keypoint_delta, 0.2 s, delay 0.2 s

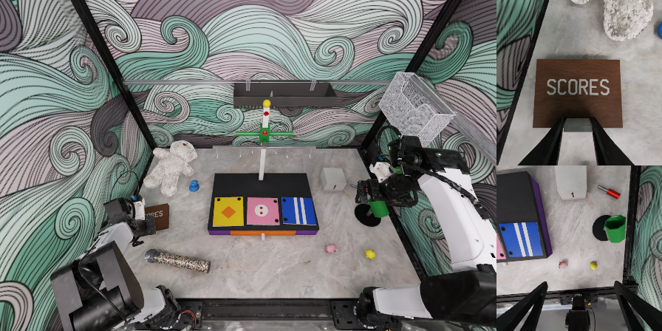R 392 558 329, 2 98 19, 100 0 -9, 97. L -390 749 334, -11 87 49, 97 0 23, 39. Camera 792, 0 76 65, 100 0 0

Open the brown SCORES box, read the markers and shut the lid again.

R500500500 L500500500491500498509500502
